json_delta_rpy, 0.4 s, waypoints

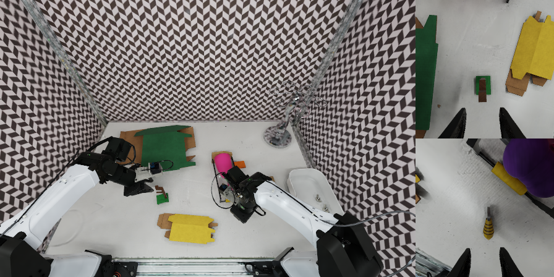R 186 -182 60, 0 1 -100, 73 -68 -1, 35. L 261 169 152, 11 -49 -87, -97 -23 1, 38. Camera -42 -53 797, 64 0 -77, 0 -100 -1

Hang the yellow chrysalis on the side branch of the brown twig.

{"right": {"position": {"x": -1.5, "y": -9.8, "z": -33.3}, "rotation": {"roll": 0.1, "pitch": -0.1, "yaw": -0.5}, "grip": 0.39}, "left": {"position": {"x": 3.7, "y": -17.3, "z": -24.2}, "rotation": {"roll": 0.2, "pitch": -0.5, "yaw": 1.8}}}
